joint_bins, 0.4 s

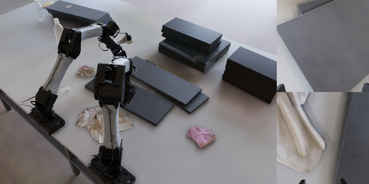R joints 34 103 76 -63 0 -66, 271 -53 90, 0 0 -100, 99 15 -1, 41. L joints 9 142 126 -54 32 32, 566 226 88, 38 -47 -80, -54 -82 22, 95. Camera -326 -648 937, 56 48 -67, 65 -76 0

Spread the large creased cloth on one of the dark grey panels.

131 133 111 151 128 131 108 128 128 129 128 127 128 255
